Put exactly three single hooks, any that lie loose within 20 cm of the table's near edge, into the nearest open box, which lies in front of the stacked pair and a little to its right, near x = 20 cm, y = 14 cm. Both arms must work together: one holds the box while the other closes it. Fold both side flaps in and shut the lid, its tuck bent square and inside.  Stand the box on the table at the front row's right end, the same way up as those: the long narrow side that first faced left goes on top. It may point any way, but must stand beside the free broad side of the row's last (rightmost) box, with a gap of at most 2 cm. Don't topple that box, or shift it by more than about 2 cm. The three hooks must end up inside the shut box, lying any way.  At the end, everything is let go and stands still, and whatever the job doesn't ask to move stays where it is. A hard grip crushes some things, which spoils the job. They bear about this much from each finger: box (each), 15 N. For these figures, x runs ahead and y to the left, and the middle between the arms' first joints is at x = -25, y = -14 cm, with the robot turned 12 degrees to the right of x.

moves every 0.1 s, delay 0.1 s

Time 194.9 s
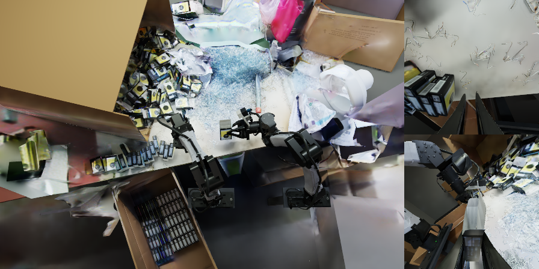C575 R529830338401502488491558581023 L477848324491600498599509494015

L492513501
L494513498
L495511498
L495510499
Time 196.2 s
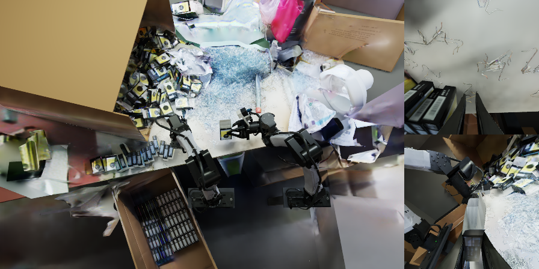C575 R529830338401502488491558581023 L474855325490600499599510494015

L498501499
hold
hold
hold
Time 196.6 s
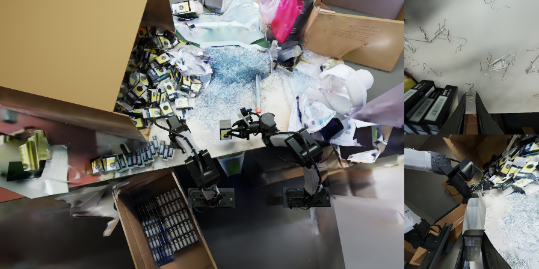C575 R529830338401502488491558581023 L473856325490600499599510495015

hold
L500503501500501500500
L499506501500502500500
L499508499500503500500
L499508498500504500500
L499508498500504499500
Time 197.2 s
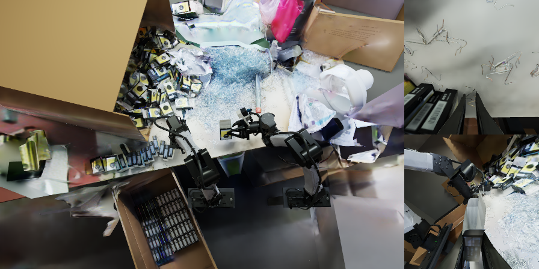C575 R529830338401502488491558581023 L472858325490599500599510494015

L499508499499504499500
L500506499499503499500
L500506499
L500506499499501499485
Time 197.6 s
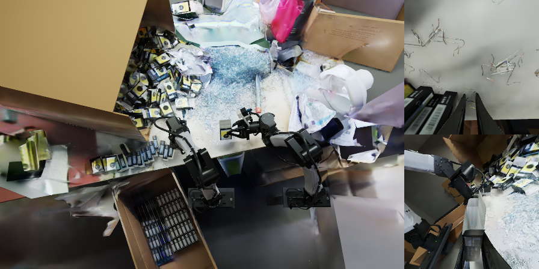C575 R529830338401502488491558581023 L472858325490599500599510490015

L500506499499500499485
L500505497
L500505497
L500505497
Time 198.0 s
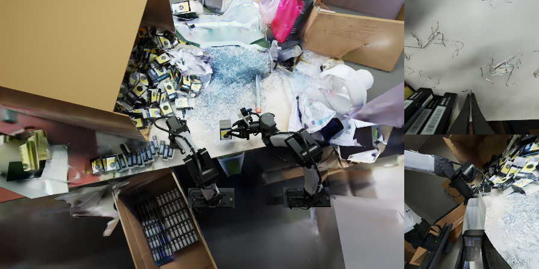C575 R529830338401502488491558581023 L472859326491600501599510489001

L499505497
L499501498500500501500
L498498500501500501500
L497494501502500502500
L497490502504500503500
L496487503505500503500
L496483504506500503500
L496484505505500503500
L497486504504500503500
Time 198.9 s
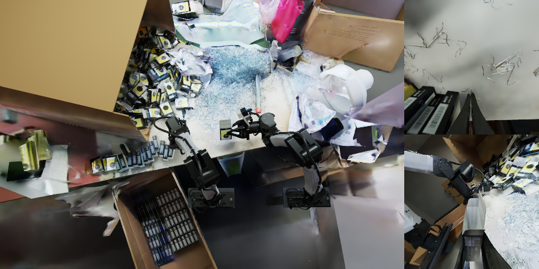C575 R529830338401502488491558581023 L471857326489599503599511490001

L498489503503500503500
L498489503503500502500
L498490503503500502500
L498490504503500502500
L498491503503500502500
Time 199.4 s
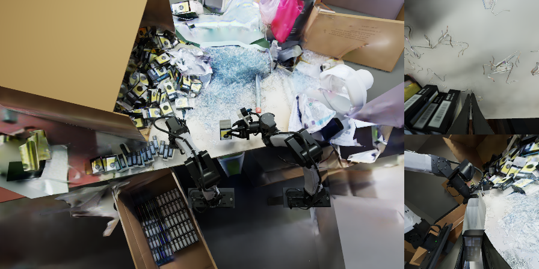C575 R529830338401502488491558581023 L471856326488599505599512490001

L499494502
L500497501
hold
hold
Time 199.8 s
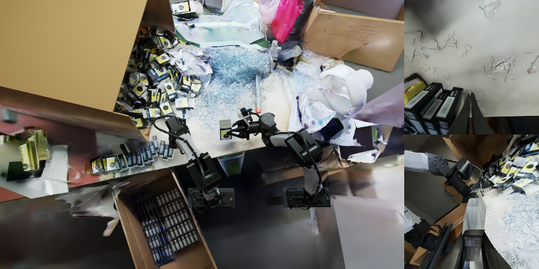C575 R529830338401502488491558581023 L471854327487599507599513490001

hold
L507485503505500503500
L514470506510500505500
L527459509513498504500
L538458511513497500500
L547464509512495495500
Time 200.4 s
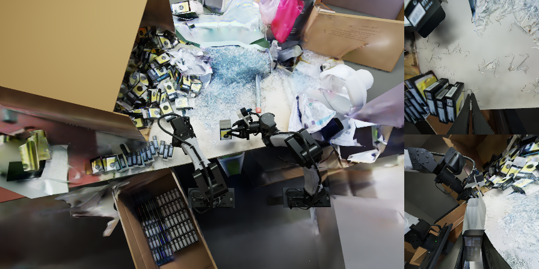C575 R529830338401502488491558581023 L476844329482597519598520491001

L551467509512493493500
L554466510512492491500
L554465510512492490500
L553462513514491490500
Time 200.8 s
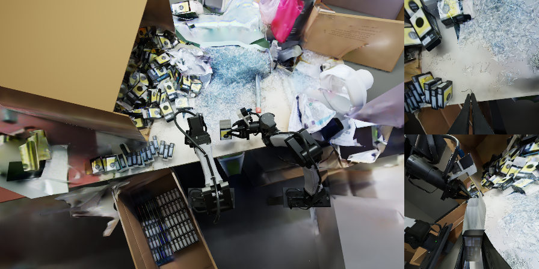C575 R529830338401502488491558581023 L492832331485594530598517494001

L552456517516491490500
L547459518516491491500
L542466517515491492500
L533475514512491493500
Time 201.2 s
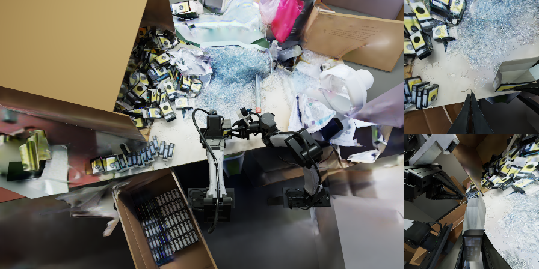C575 R529830338401502488491558581023 L510821335493590543600509498001

L531480517514490494500
L530483519516490495500
L527489516514491496500
L515498508508492497500
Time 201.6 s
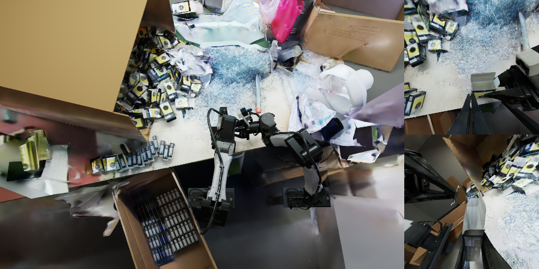C575 R529830338401502488491558581023 L522815340496582557600502503001

L507508506503493499500
L505511508502494500500
L506512509501496500500
L505515508500497500500
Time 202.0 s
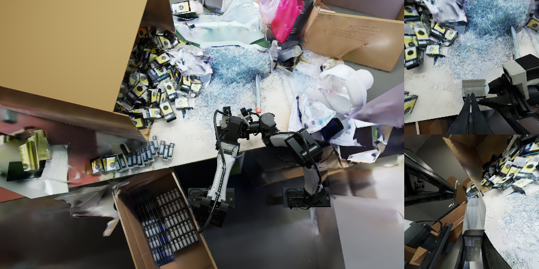C575 R529830338401502488491558581023 L526815343496577563600499508001

L503515507499497501500
L502516504498498501500
L502516502498498501500
L501517501497499501500
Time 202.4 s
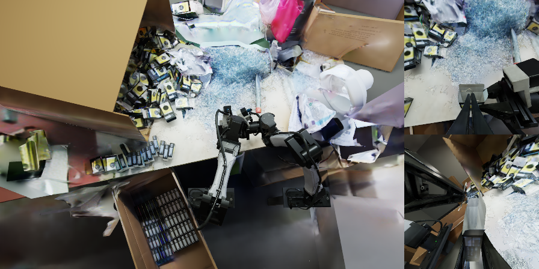C575 R529830338401502488491558581023 L527817345495576564600498509001

L501517501497499501500
L501515502497499501500
L501512501497499501500
L501510501
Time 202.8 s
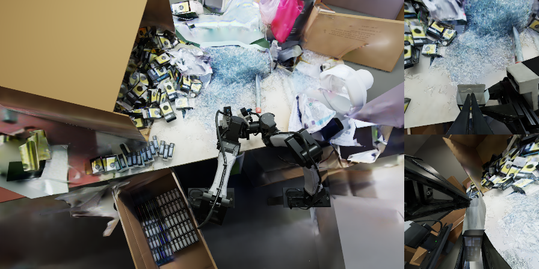C575 R529830338401502488491558581023 L527819345495577564600499509001

L501509501
L501509501
L501509501
L501507500
L500503500
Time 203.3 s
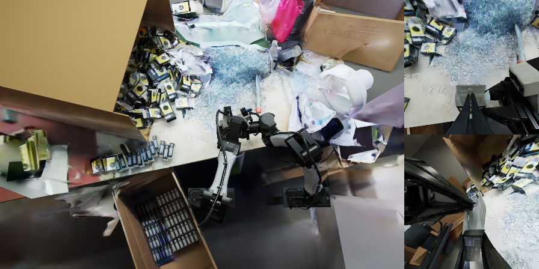C575 R529830338401502488491558581023 L527821345495578563600499510001

L500501501
hold
hold
hold
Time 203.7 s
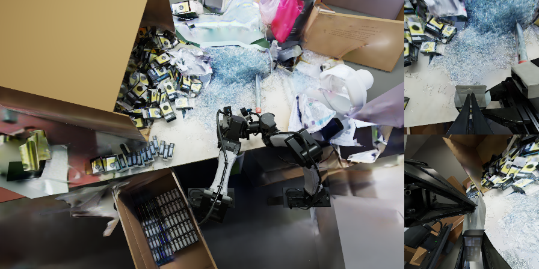C575 R529830338401502488491558581023 L527822345494578562599500510001

hold
L500499500501500500514
L500499500501500500513
L500500499500500500508
hold
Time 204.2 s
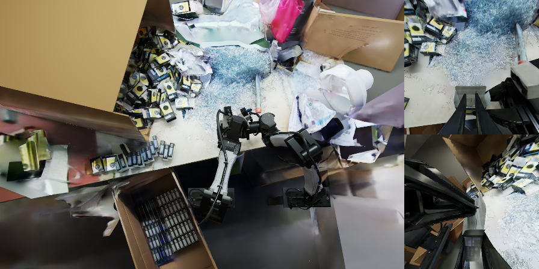C575 R529830338401502488491558581023 L527822345494578563599500510013

hold
hold
L499490504
L498481509
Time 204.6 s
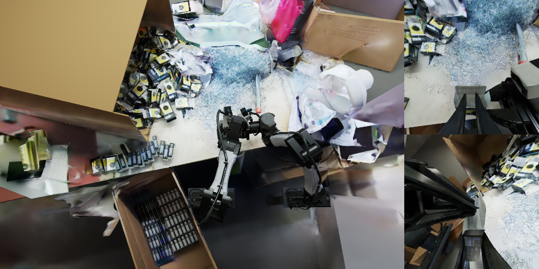C575 R529830338401502488491558581023 L527822345494578562599500510013

L499480511
L501480513503500499500
L500488508
L500491506
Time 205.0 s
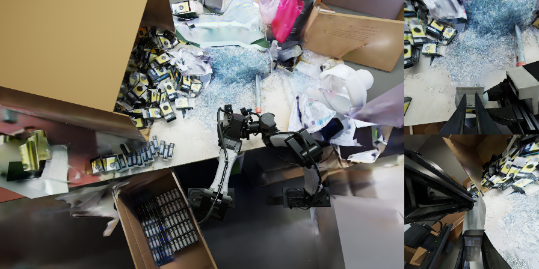C575 R529830338401502488491558581023 L528819346493579562599500510013

L500490506502500500540
L500490506502500500540
L500492506502500500540
L499495503501500500532
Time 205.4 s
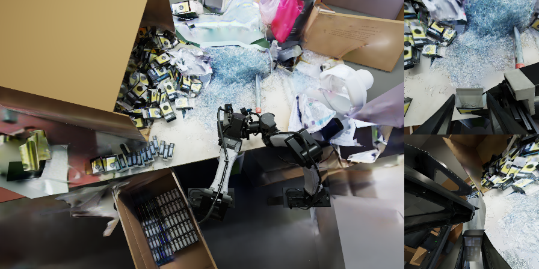C575 R529830338401502488491558581023 L528818347494578562599500510058

L499498502500500500520
L499499501500500500505
hold
hold
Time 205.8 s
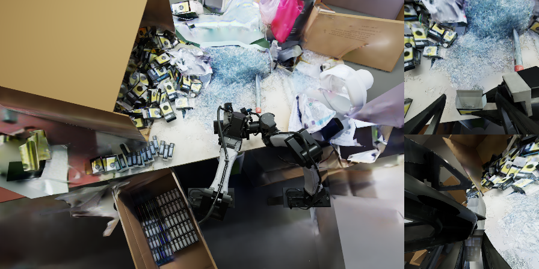C575 R529830338401502488491558581023 L528817347494578563599500511084

hold
L500504498494501499500
L501508496490501499500
L503509497489501498500
L504505498493501497500
L504504498494501497500
